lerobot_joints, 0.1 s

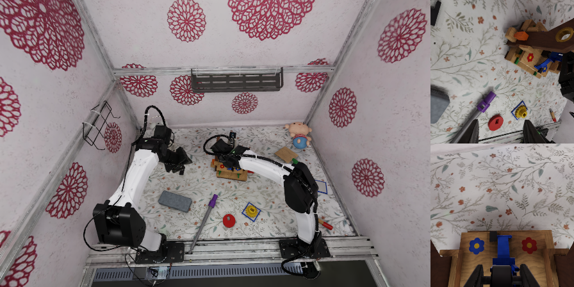R joints 46 117 96 -42 36 49, 411 -23 153, 70 -14 -70, -21 -98 -1, 31. L joints -8 86 81 -66 25 -34, 310 189 223, 26 -46 -85, 29 -80 53, 41. Camera -133 65 891, 64 -1 -77, -3 -100 -1
{"right_j1.pos": 46.0, "right_j2.pos": 117.0, "right_j3.pos": 96.4, "right_j4.pos": -41.6, "right_j5.pos": 36.5, "right_j6.pos": 48.9, "right_grip.pos": 32, "left_j1.pos": -8.2, "left_j2.pos": 85.6, "left_j3.pos": 81.1, "left_j4.pos": -65.6, "left_j5.pos": 25.1, "left_j6.pos": -34.4, "left_grip.pos": 41}

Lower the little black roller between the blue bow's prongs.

{"right_j1.pos": 45.8, "right_j2.pos": 116.8, "right_j3.pos": 98.1, "right_j4.pos": -44.2, "right_j5.pos": 35.7, "right_j6.pos": 48.3, "right_grip.pos": 0, "left_j1.pos": -8.2, "left_j2.pos": 85.6, "left_j3.pos": 81.1, "left_j4.pos": -65.6, "left_j5.pos": 25.1, "left_j6.pos": -34.4, "left_grip.pos": 41}
